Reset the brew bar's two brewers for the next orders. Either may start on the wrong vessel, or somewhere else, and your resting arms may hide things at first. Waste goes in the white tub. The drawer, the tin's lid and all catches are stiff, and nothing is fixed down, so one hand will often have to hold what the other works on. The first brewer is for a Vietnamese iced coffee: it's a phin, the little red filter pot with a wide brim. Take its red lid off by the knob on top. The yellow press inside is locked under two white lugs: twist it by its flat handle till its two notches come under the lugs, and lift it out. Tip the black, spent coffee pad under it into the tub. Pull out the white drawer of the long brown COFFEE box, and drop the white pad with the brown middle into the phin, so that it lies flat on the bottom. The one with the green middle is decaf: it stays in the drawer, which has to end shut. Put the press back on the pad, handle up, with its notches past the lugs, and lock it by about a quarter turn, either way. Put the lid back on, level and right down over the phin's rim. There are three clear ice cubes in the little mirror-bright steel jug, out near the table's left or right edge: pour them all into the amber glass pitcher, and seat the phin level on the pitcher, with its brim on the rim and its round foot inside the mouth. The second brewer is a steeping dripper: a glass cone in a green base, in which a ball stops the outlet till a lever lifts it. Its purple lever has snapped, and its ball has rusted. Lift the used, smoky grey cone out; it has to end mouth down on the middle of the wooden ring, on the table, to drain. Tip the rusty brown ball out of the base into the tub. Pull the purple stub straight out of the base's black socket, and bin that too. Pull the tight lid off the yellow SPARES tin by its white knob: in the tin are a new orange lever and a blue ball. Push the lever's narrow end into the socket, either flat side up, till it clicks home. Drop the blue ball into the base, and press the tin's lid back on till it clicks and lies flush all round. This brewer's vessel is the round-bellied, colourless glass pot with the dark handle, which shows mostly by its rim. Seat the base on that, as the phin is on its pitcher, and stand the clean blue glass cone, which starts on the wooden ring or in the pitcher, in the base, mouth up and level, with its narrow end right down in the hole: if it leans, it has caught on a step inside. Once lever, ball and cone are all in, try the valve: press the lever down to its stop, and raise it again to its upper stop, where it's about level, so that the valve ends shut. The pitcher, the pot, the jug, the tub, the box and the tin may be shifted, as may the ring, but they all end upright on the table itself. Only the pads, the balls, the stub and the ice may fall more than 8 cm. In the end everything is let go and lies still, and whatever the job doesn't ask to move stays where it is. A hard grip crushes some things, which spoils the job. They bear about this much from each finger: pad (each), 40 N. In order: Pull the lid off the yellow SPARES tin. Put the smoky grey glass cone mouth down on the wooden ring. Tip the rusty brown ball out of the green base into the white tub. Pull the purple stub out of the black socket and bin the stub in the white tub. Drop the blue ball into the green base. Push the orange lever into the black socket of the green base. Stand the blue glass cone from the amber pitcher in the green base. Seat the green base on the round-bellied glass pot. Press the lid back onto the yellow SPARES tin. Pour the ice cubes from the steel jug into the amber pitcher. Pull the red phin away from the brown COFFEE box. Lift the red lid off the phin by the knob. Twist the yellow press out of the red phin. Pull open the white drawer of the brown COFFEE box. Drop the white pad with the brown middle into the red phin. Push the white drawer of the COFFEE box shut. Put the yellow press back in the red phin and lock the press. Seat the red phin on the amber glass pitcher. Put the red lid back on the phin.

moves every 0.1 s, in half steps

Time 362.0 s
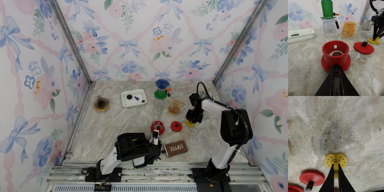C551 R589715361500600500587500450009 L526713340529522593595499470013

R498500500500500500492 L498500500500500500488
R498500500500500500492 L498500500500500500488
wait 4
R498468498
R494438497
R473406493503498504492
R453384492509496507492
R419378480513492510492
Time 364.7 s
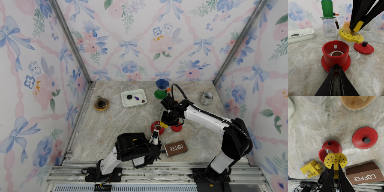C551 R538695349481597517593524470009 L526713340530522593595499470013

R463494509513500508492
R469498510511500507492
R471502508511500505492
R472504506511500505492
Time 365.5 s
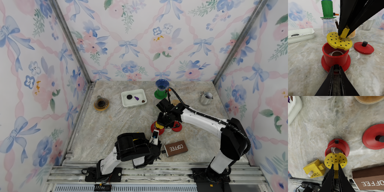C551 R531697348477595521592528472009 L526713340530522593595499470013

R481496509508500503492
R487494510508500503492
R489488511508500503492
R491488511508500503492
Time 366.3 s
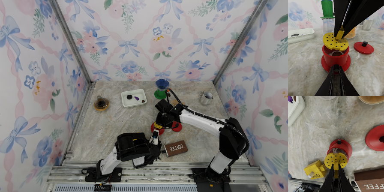C551 R530698349477595523592529473009 L526713340530522593595499470013

R499492504
R498494502
R500494500
R500494500
R500494500
R500494500
R500494500
R500496500
R500496500
R500496500
R500496500
R500496500
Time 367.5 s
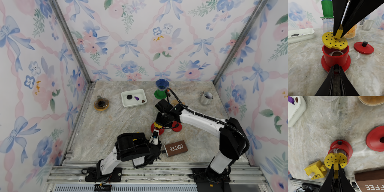C551 R530697350476594524592530474009 L526713340530522593595499470013

hold
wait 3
R498514500502498500492
R498528502502496500492
R498530502
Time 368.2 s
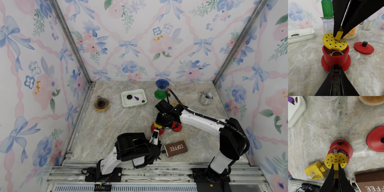C551 R530698349476594524592530474009 L526713340530522593595499470013

R496522503
R494512503
R496512503
R498512500
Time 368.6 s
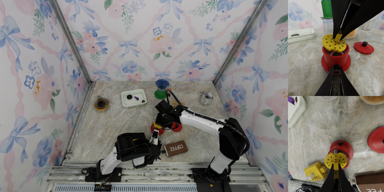C551 R529699350475594525591531474009 L526713340530522593595499470013

R500512500
R500512498
R507512491
R512512486
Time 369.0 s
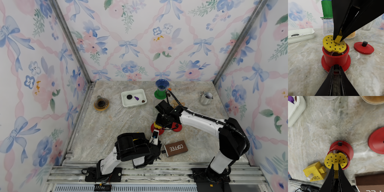C551 R530700349475594525592531475009 L526713340530522593595499470013

R514508484
R509496491
R509492493
R509498493497500496492
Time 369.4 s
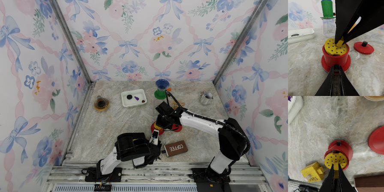C551 R530702349475594525592531475009 L526713340530522593595499470013

R507504493495500495492
R507504493495500495492
R507510493493500493492
R507516495491500491492
R507516495491500491492
R507516495491500491492
R507510493493500493492
R507506493493500493492
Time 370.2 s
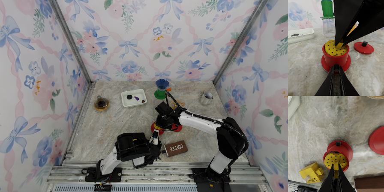C551 R530703349476594524592529475009 L526713340530522593595499470013

R507506493493500493492
R507506493493500493492
R507506493493500495492
R507506493495500495492
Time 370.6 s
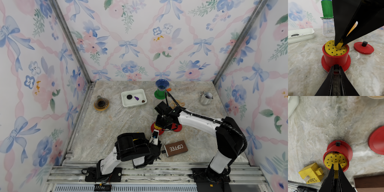C551 R530703349477595523593528475009 L526713340530522593595499470013

R505504495
R505504495
R505504495
R505504495
R505504495
R503504496
R503504496
R503504496
R504504497
R504502497
R504506497488500487492
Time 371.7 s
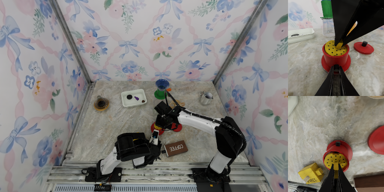C551 R530703349479595522593527475009 L526713340530522593595499470013

R502508500477500477492
R502512500470500470492
R502512500468500470492
R502514500477502477492
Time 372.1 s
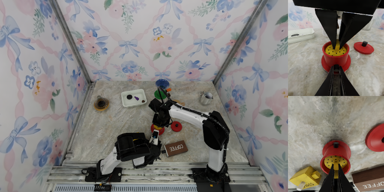C551 R529706350494600507596508472009 L526713340530522593595499470013

R502514500484502484492
R502512500491502491492
R502512500496502497492
R502514500
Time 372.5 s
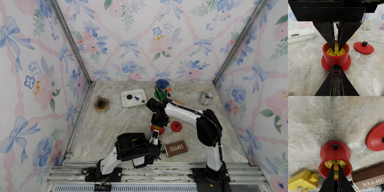C551 R529708350499600501596501472009 L526713340530522593595499470013

R502516502
R500522502
R500524502
R500522502
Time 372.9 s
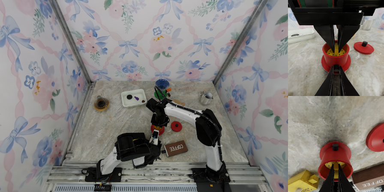C551 R529709350500600501596501472009 L526713340530522593595499470013

R500518502
R500514502
R500514502
R500512502
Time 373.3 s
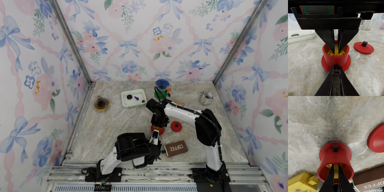C551 R529710350500600501596501472009 L526713340530522593595499470013

R500508502
R500508500500466500492
R500508500500428500492
R500508500500396498492
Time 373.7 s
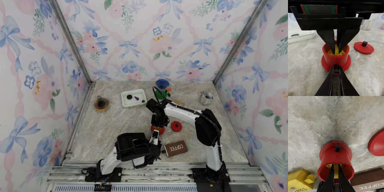C551 R529710350499600501599501488009 L526713340530522593595499470013

R502508502502380498492
R502508502502372498492
R502510502502366498492
R502508502502364498492
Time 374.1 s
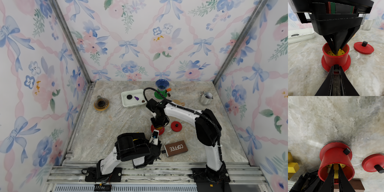C551 R529710350499600501589500545009 L526713340530522593595499470013

R502508500502364498492
R502508500502364498492
R502510500502362498492
R502508502500398498492
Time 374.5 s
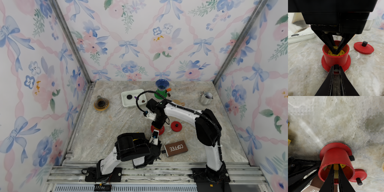C551 R529710350499600501547499588009 L526713340530522593595499470013

R502510500500436498492
R502510500500466498492
R502508500500482498492
R504508501500488498492
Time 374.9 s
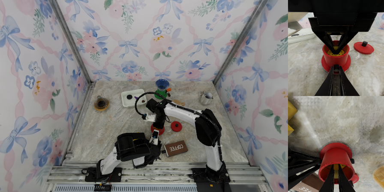C551 R529710350499600501529499596009 L526713340530522593595499470013

R502508502500492498492
R502508500
R502508500
R504508499
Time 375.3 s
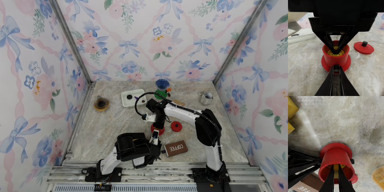C551 R529710350499600501527499596009 L526713340530522593595499470013

R504508501
R502508500
R502508500
R502508500
R502508500500500498518
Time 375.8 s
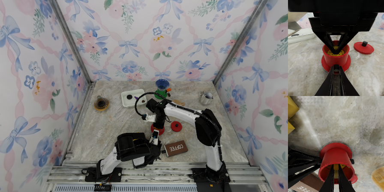C551 R529710350499600501526499596010 L526713340530522593595500470013

R502508500500500498518
R502508500500500500515
R496494503
R496490501
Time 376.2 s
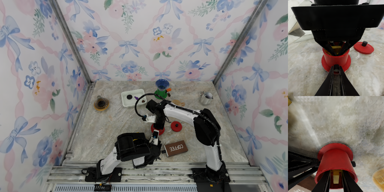C551 R530713350501600501526499597025 L526713340530522593595500470013

R496490499
R496468499
R496446499
R496424499
R496406499
R519408506504496516505
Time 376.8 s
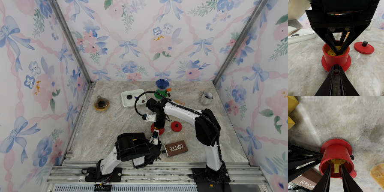C551 R530707350503600499525500597027 L526713340529522593595500470013

R546414510506492528505
R562422512509488535500
R567436521511484541506
R556452527514478547506
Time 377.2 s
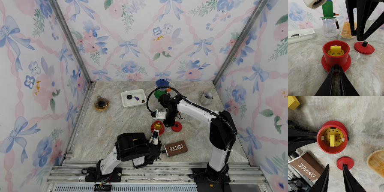C551 R545700349493600498523504597034 L526713340529522593595500470013

R540466525514476545500
R538478527516474546505
R536486530518472548505
R536488528520474548500
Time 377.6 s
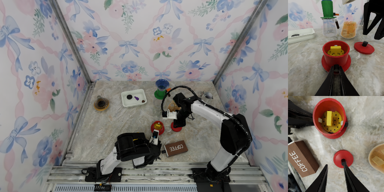C551 R557702350478597496516508598039 L526713340529522593595500470013

R512478531521478538500
R500480530523480533500
R494482529520480532500
R503488524518484530500
